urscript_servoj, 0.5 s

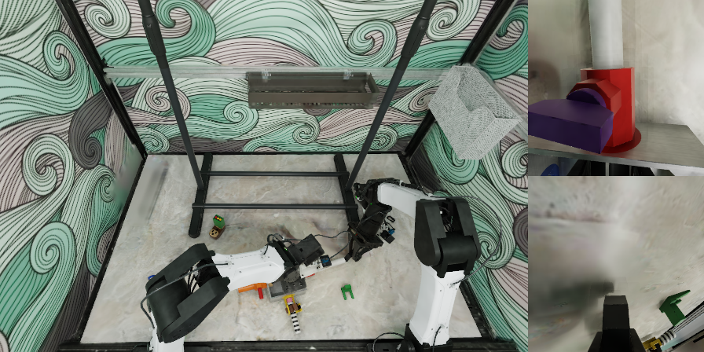R joints 6 122 81 -77 -18 79, 279 -225 38, -44 27 -86, -89 -25 38, 14. L joints -57 109 66 -32 -3 19, 216 -24 30, 19 -21 -96, -96 -25 -14, 30. Camera -52 74 844, 63 -1 -78, -1 -100 1
servoj([0.1122, 2.1259, 1.4215, -1.3394, -0.3140, 1.3857]) # right
rq_move(218) # right
servoj([-1.0036, 1.8980, 1.1467, -0.5525, -0.0598, 0.3284]) # left
rq_move(176) # left

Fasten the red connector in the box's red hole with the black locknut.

servoj([0.1192, 2.1700, 1.4649, -1.4217, -0.3194, 1.4427]) # right
rq_move(255) # right
servoj([-1.0278, 1.8888, 1.1293, -0.4906, -0.1081, 0.3376]) # left
rq_move(255) # left
